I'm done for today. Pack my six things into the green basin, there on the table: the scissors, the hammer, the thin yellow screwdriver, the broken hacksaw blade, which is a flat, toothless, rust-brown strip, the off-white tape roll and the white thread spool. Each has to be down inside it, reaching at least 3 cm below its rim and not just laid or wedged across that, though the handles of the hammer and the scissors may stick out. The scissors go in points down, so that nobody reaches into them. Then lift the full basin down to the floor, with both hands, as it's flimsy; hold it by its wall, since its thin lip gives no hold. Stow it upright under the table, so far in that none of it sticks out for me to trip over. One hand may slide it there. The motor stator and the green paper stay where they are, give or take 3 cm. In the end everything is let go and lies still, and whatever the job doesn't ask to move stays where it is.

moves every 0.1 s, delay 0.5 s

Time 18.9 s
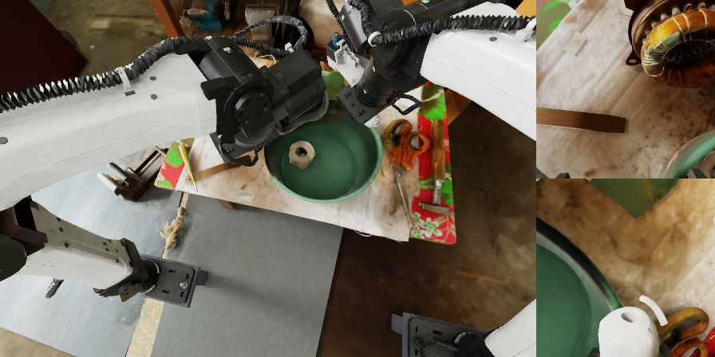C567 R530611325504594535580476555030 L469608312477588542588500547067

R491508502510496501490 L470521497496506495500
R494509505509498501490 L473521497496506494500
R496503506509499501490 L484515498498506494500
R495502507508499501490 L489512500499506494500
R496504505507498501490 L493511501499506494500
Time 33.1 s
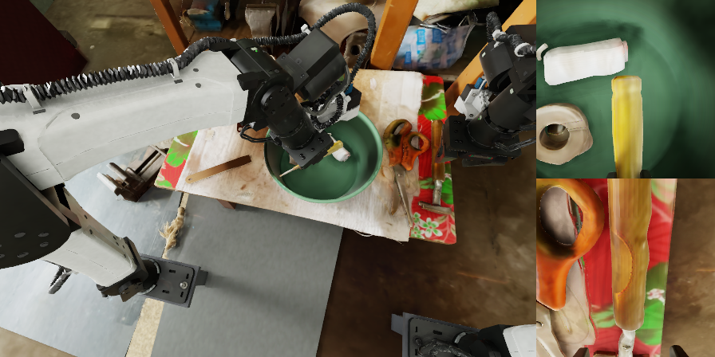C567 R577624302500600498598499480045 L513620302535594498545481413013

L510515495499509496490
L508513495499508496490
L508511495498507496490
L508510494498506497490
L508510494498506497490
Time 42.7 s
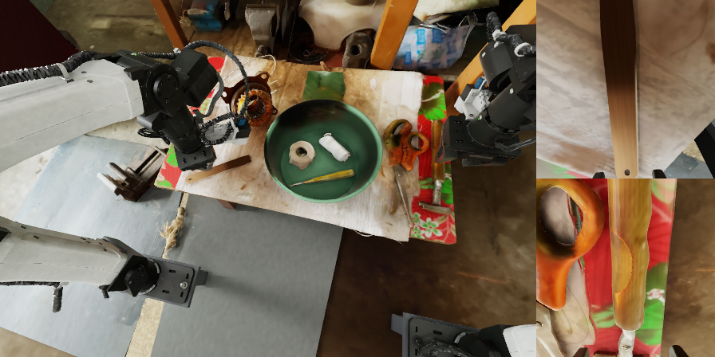C567 R577624302500600498598499480045 L452625306498600499534500406031

R500524498 L508523510502501498500
R500524498 L509521510503500498500
R500522498 L509519511503501498500
R500520497 L509517510503501498500
R500519497 L508517510503500499500
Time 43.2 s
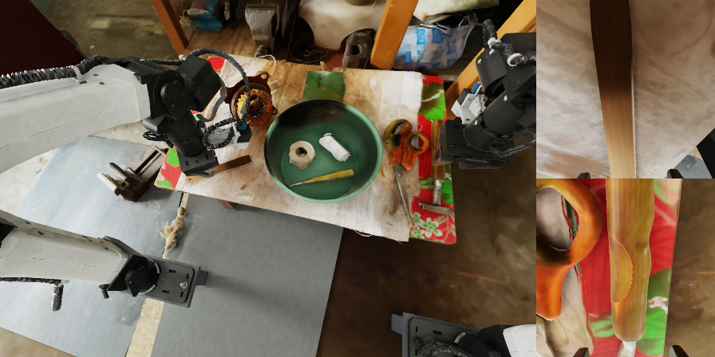C567 R577627301501600499598499480045 L451629305497600497534498406044

R500519496 L508517509
R500519496 L507516508
R500516496 L507513508
R499514496 L507510508
R499512496 L507508507
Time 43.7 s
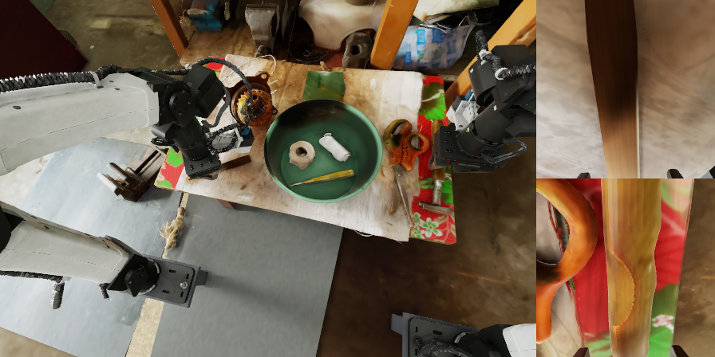C567 R577632302501600500598499480045 L452635306497600497533498406044

R499511495 L506508507
R500512494 L506508506
R500511494 L506508506
R500510495 L505507505
R500505497 L504504503
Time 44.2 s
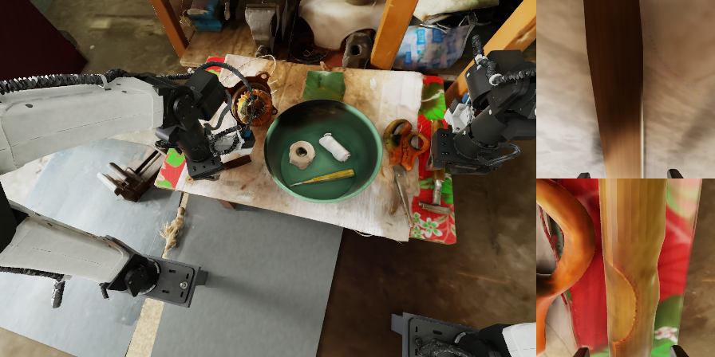C567 R577634302501600500598499480045 L452636306498600498533499406044

L503503502
L502502501
L502502501
L501502501
L501502501
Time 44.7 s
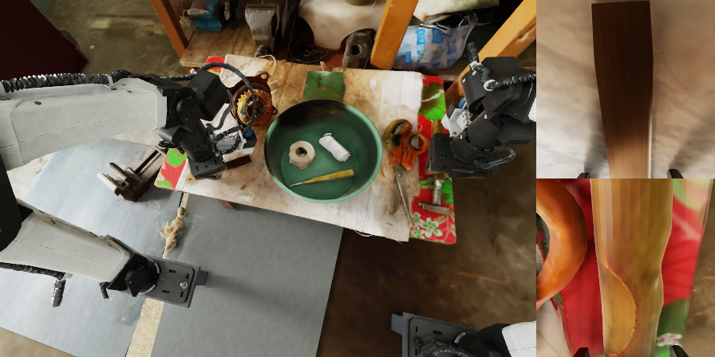C567 R577636301500600498598499480045 L453638307498600499533499406044

R500500500500500500460 L501502501500500499460
R500500500500500500460 L501502501500500499460
R500499500500500500476 L500502499499500499478
R500499500500500501480 L500502498499500500480
R500499500500500501480 L500502498499500500479
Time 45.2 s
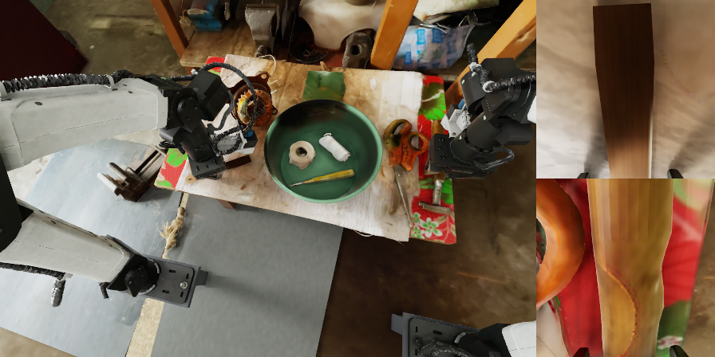C567 R577637301500600498598499480045 L453638307497600499534500406044

R499499500500500500480 L500502498499500500479
R500495500 L501487498499496499490
R500491500 L502472498499492499490
R500491500 L502471499499492499490
R499487500 L506458499501493497490
R499483500 L507449497501495496490
R499479500 L509441495502495495490
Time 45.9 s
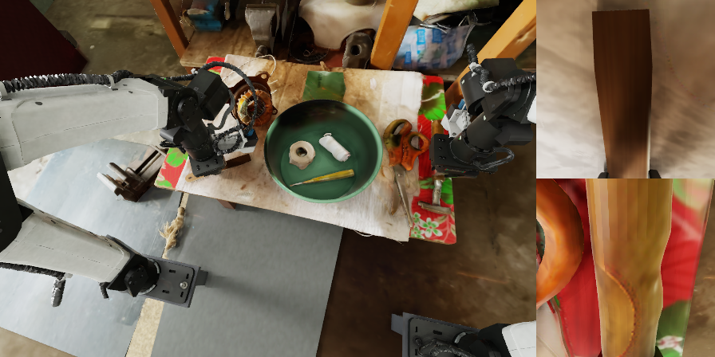C567 R577637301501600498598499480020 L453638308498600500534501406022

R498475501 L512437495503495494490
R498471502 L514438492502494494490
R498469503 L513442489500494494490
R497467503504500500490 L520448489500494494490
R495465503506499500490 L527453489501493493490
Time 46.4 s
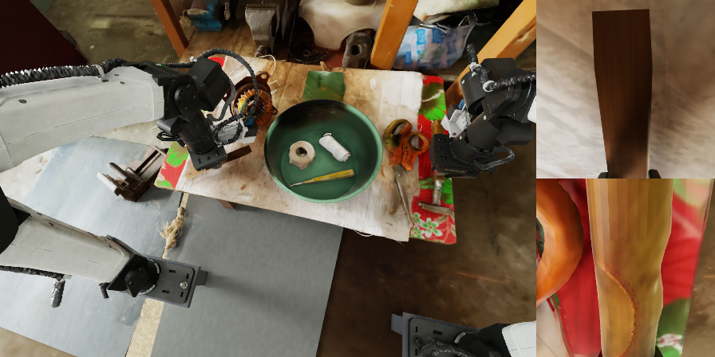C567 R577636300500600496598499480020 L456627311500600504541503409022

R494463503507498499490 L531458490502494493490
R493462504508498499490 L535467492502493493490
R492463505509497499490 L537477495501492494490
R493464505509497499490 L538484497500492495490
R493465505509497499490 L539488500501492495490
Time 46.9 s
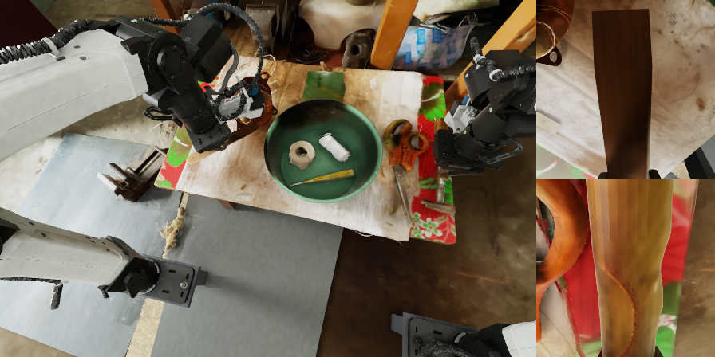C567 R577632300500600495598499479020 L465612312505599508546505411022

R492464506510497498490 L541487503503492495490
R492465506510497498490 L542485505505492494490
R492464507510497498490 L544484508506492493490
R493464507510498498490 L544484511507492493490
R494464507510498497490 L545483513508492493490
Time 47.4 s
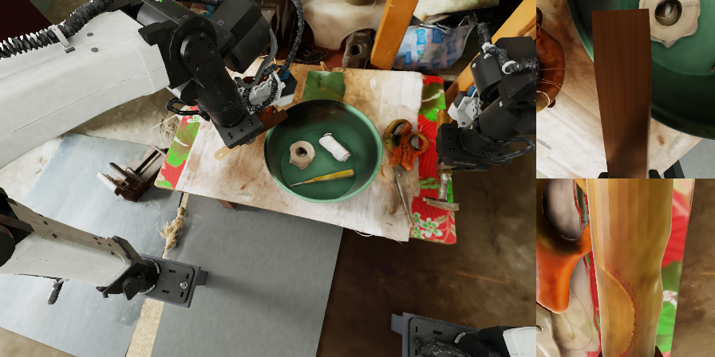C567 R575625300501600501598500482020 L481608311511599511550504414022

R494463507511498497490 L546485514509491493490
R494463506511498497490 L547487513509491492490
R495463507511498497490 L544488513509491492490
R496464507511498497490 L530501512507493494490
R496466507511498497490 L517513511506495496490
